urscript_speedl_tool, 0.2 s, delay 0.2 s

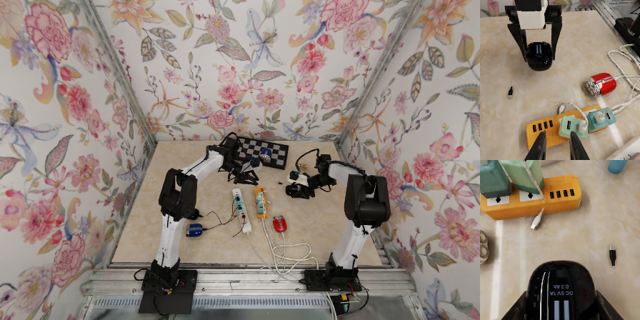R 247 819 497, -67 74 8, 12 1 99, 57. L 65 741 498, 81 54 -22, -23 -5 -97, 22. Camera 890, -1 77 64, 100 1 0

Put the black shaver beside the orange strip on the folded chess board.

speedl(in_tool([-0.001, 0.001, 0.002, 0.00, 0.00, 0.00]), a=5) # right
rq_move(126) # right
speedl(in_tool([0.001, -0.002, 0.000, 0.00, 0.00, 0.00]), a=5) # left
rq_move(190) # left
